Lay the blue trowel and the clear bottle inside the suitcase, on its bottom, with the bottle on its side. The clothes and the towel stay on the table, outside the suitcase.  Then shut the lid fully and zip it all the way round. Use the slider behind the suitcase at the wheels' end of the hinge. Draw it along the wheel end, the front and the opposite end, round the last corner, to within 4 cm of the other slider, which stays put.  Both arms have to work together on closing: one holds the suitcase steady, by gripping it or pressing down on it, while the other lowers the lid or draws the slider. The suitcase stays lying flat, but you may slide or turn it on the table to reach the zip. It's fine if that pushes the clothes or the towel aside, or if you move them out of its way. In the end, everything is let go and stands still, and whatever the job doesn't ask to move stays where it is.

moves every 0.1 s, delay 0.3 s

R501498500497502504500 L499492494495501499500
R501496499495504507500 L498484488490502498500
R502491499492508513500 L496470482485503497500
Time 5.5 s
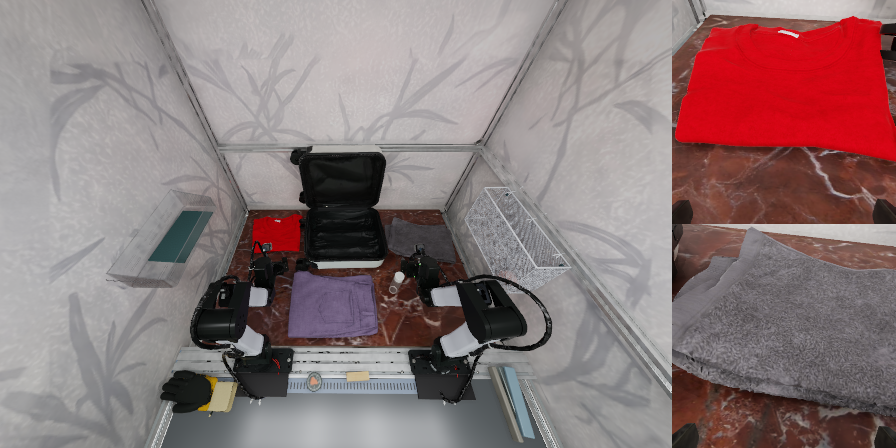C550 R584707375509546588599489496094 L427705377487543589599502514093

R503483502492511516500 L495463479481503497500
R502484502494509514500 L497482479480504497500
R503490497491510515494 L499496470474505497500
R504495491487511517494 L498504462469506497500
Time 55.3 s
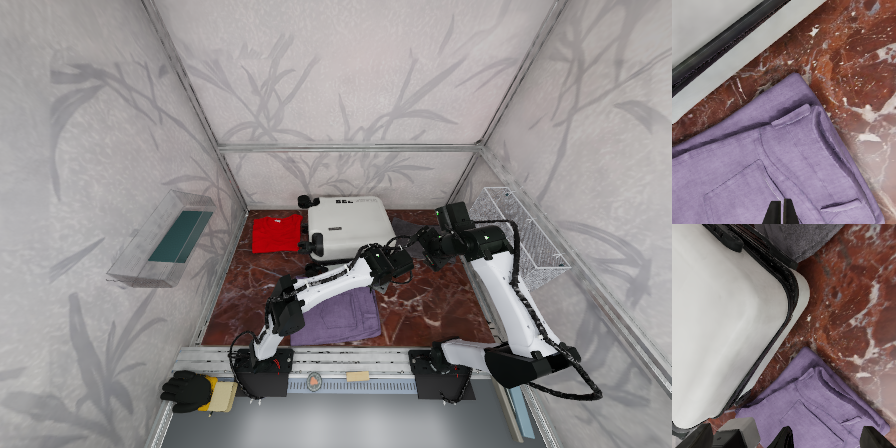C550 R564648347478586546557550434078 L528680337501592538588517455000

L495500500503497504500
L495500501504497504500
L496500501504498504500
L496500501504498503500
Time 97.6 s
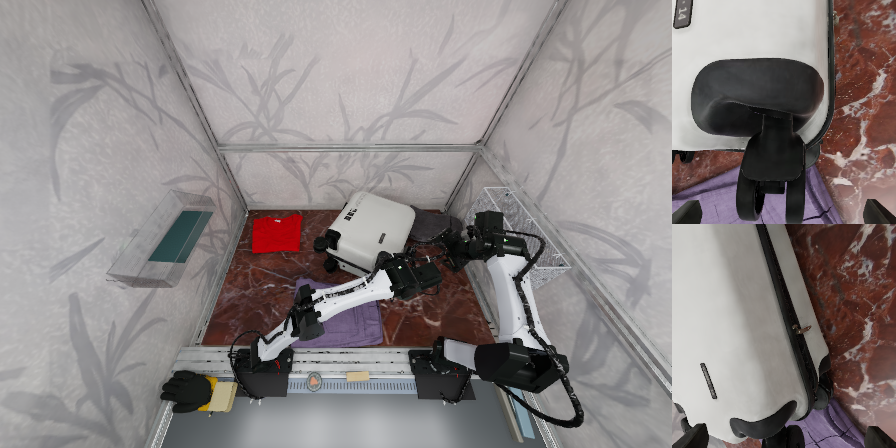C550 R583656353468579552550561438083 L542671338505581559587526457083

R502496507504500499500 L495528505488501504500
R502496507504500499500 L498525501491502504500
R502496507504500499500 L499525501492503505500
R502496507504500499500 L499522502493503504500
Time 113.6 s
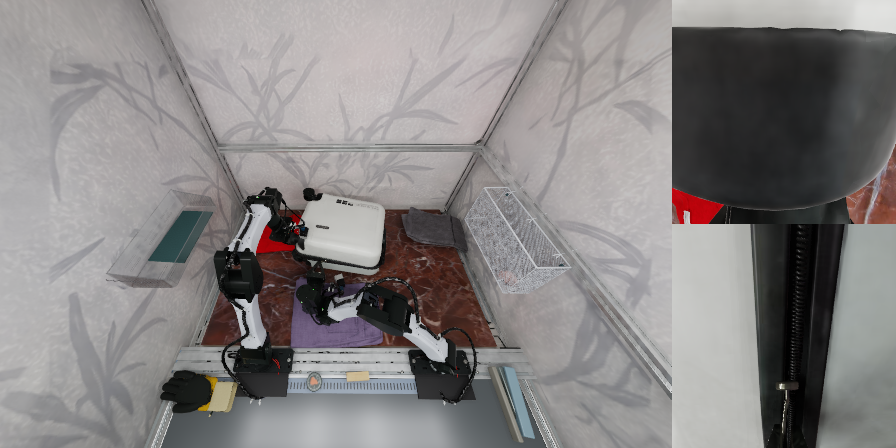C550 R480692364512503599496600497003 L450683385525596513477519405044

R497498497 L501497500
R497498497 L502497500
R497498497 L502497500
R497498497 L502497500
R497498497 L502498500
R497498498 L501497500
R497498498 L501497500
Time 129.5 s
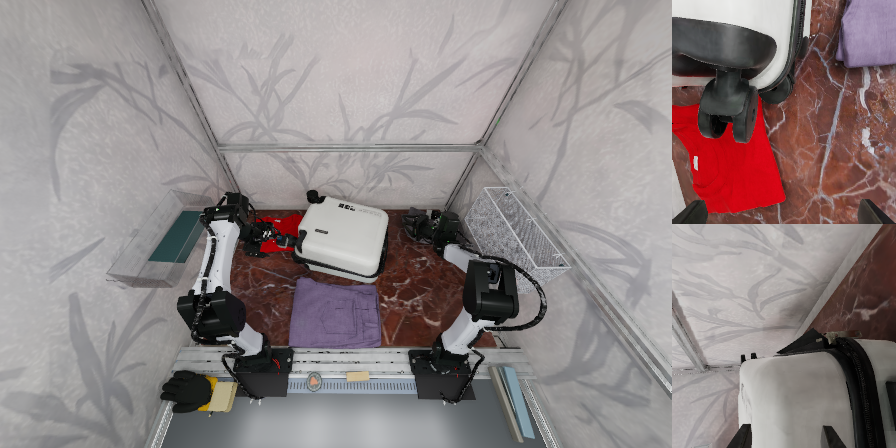C550 R570673403439525575522596485036 L438663363529592526481533407077

R505486506507502500500
R502489505505501500500
R501492503504500500500
R501494503
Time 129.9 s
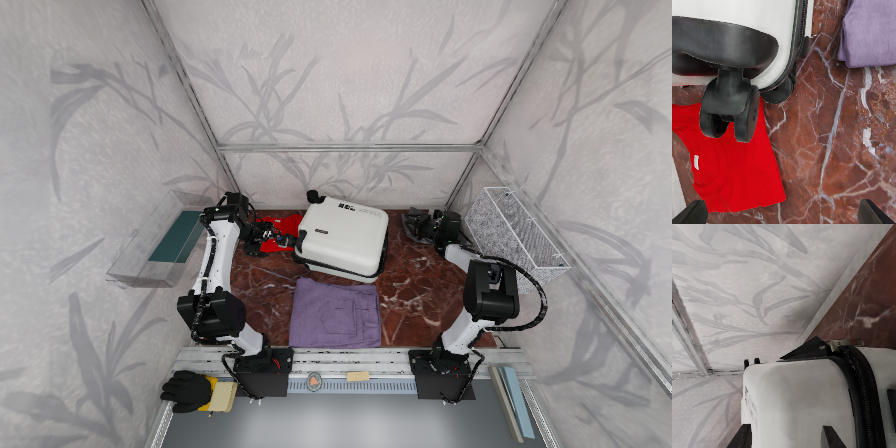C550 R572671404441523577521597487036 L438662364529592527482533407077

R501495503
R500495502
R501496502
R501496502
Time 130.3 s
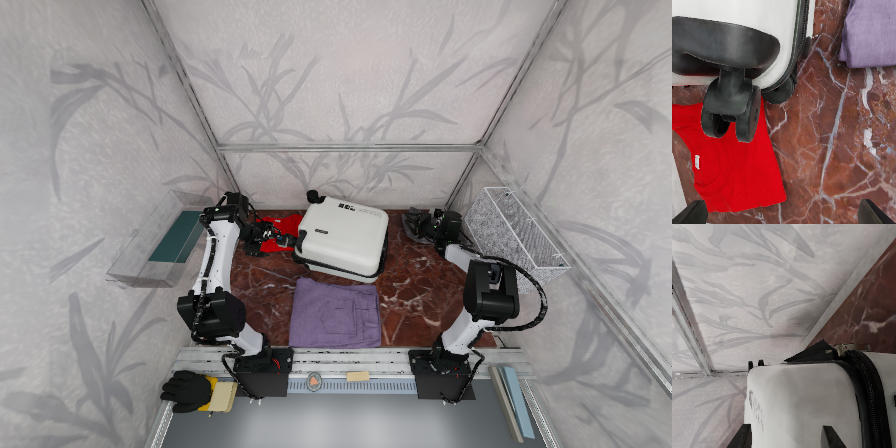C550 R572670404441522578521597489036 L438662364529592527482533407077

R500496502
R500496502
R500496502
R500496502
R500496502
R500496502
R500497502
R500498502
R500498502
R500498502
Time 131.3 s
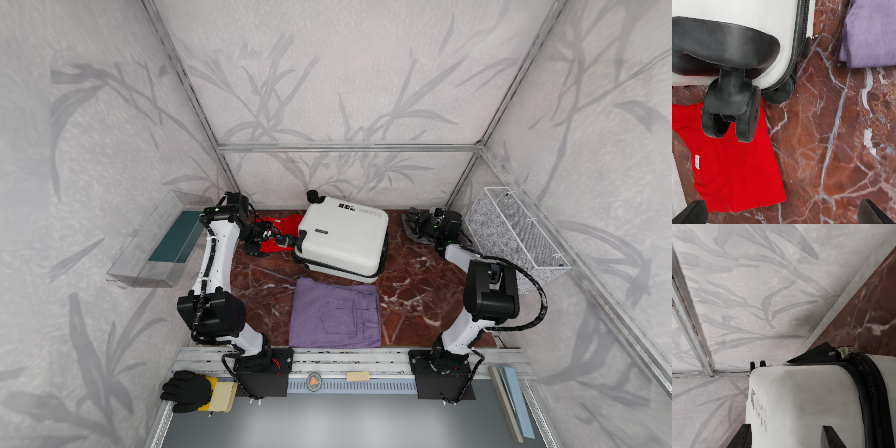C550 R572669405441520578521597490036 L438662364529592527482533407077

done
